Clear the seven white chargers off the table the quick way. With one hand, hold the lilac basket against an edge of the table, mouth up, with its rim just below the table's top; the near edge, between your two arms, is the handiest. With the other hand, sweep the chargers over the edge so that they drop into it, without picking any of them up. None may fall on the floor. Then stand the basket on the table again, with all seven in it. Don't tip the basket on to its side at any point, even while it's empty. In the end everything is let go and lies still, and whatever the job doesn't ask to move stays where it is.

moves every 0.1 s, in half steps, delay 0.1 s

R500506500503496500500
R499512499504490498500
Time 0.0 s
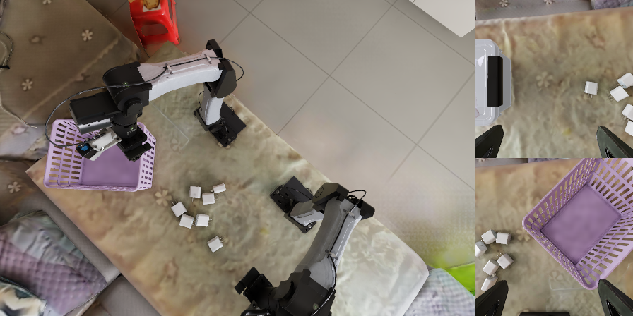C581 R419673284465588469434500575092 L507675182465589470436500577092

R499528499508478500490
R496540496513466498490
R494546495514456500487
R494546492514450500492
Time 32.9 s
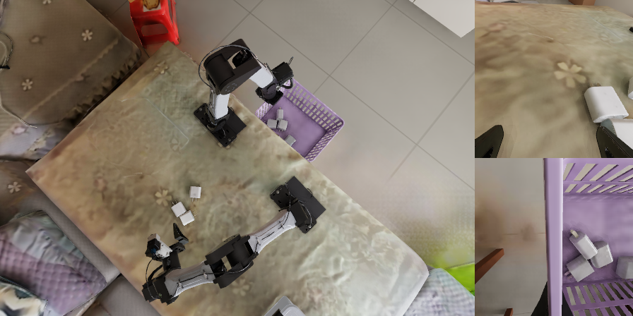C581 R539763356522597508573490432003 L430743220466544583591494541092

L518536525502514516500
L544518544503518511500
L562508556505522510500
L552506547502518504500
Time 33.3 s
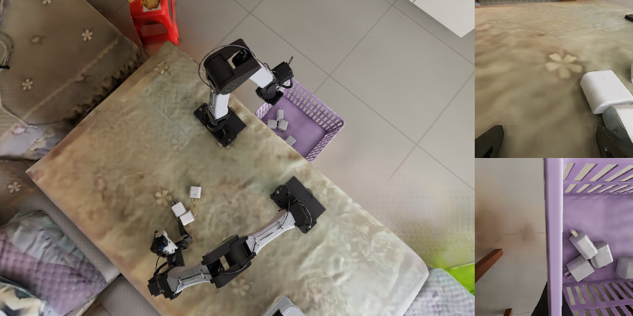C581 R539763356522597508572489432003 L434746223468540586593498536092

L552506552497518503500
L558506561496516502500
L561506563494516500500
L561504569496514499500
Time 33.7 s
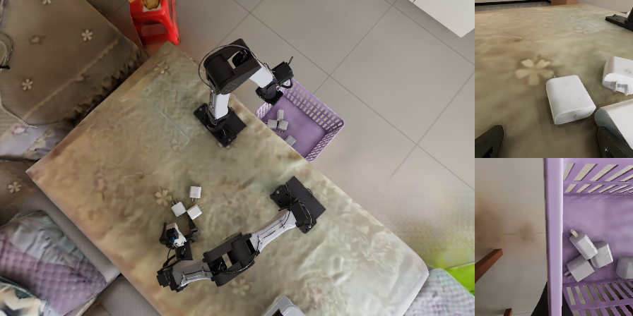C581 R539763356522597508572489432003 L444746232473539588596500529092

L561504569496512499500
L551502557496508496500
L548502559496506496500
L553502564496502496500
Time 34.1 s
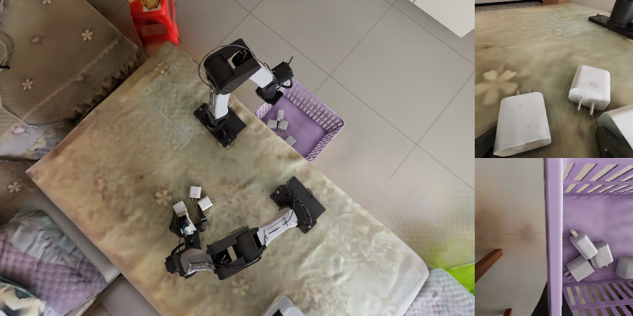C581 R539763356522597508572489432003 L452746242475539589596502526092

L547502555497502494500
L550504561498502490500
L550502564498500493500
L548502557497500492500
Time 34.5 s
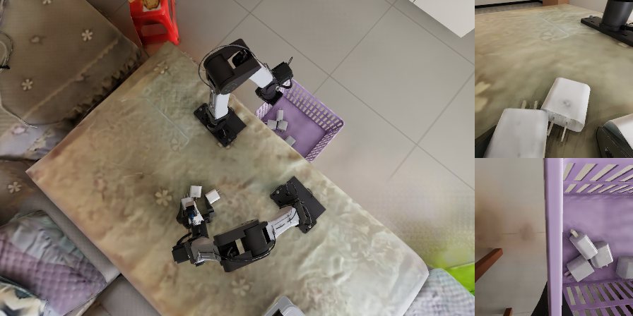C581 R538763356522597507572489432003 L458745251474539589596504526092

L556504564498500487500
L556504564500498489500
L554504559498500487500
L560506562498500484500
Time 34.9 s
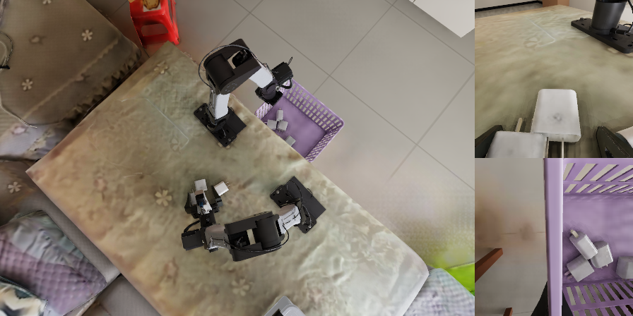C581 R538763356522597507572489432003 L466745260475539589596503526092

L560504562498500487500
L563504562498500487500
L568506562500502486500
L568504559498502487500
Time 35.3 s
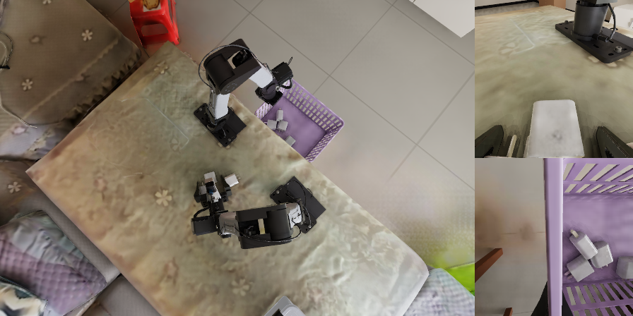C581 R538763356522597507572489432003 L475745270476539589597504524092

L571504562498502487500
L552504544498502487500
L553504540498502487500
L556502542498502493500
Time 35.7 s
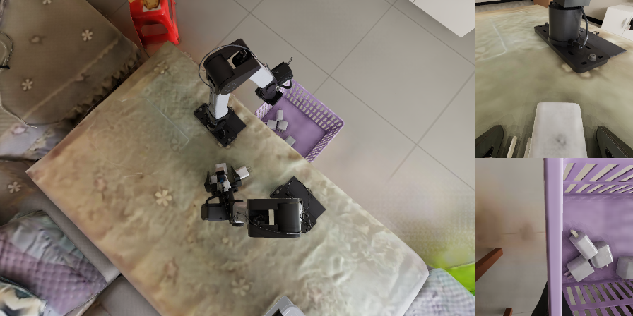C581 R538763356522597507572489432003 L484746278479540589598502522092

L572502555500506494500
L559504542498504490500
L559504539500504489500
L562502542498504493500
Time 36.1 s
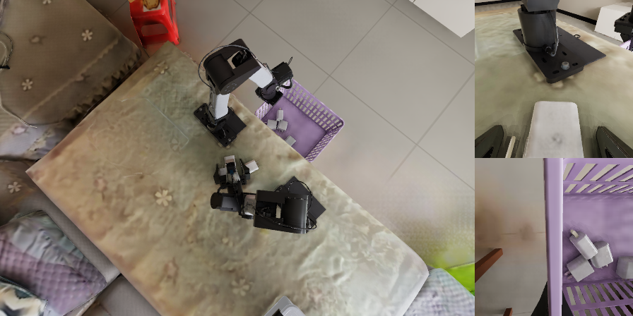C581 R539763356522597507572489432003 L494746286483540590598502518092

L558502538498504493500
L560504538498504490500
L562502542498506493500
L560502538498506493500
